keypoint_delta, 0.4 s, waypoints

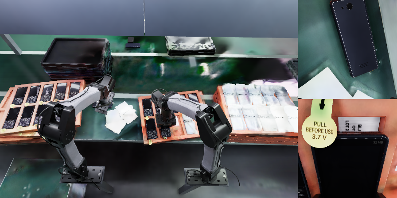R 94 848 402, 2 100 -6, 99 -1 15, 55. L -253 817 526, -17 94 31, 30 -25 92, 88. Camera 903, 0 82 57, 100 0 0

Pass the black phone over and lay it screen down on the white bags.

R512434492455476502417508490 L500473465603438532577510568
